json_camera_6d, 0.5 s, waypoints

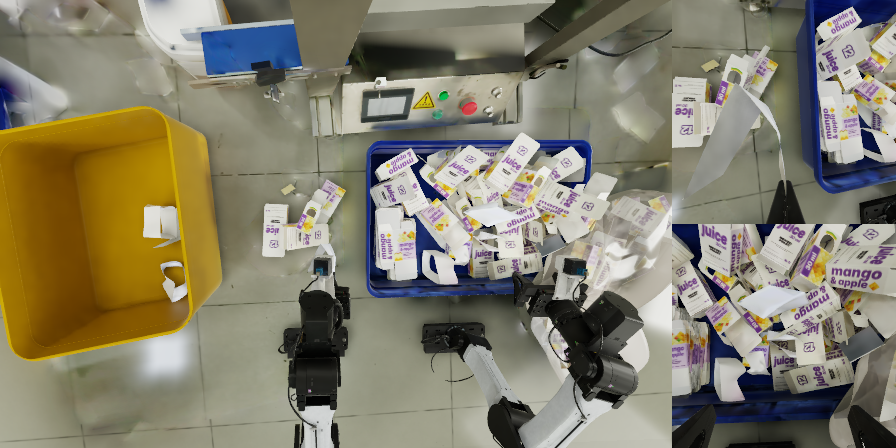R 460 122 796, -3 -55 84, 100 2 6, 95. L -8 120 779, 16 -55 82, 99 5 -16, 0. Camera 1063, 6 11 -99
{"right": {"position": [0.460, 0.122, 0.796], "rotation": [0.050, -0.836, -0.547, 0.998, 0.023, 0.056], "gripper": 0.095}, "left": {"position": [-0.008, 0.120, 0.779], "rotation": [-0.048, -0.835, -0.548, 0.986, 0.050, -0.162], "gripper": 0.000}}

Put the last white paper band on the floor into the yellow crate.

{"right": {"position": [0.544, 0.151, 0.752], "rotation": [-0.018, -0.715, -0.699, 0.999, 0.019, -0.045], "gripper": 0.095}, "left": {"position": [-0.185, 0.108, 0.676], "rotation": [-0.390, -0.619, -0.682, 0.901, -0.410, -0.143], "gripper": 0.000}}
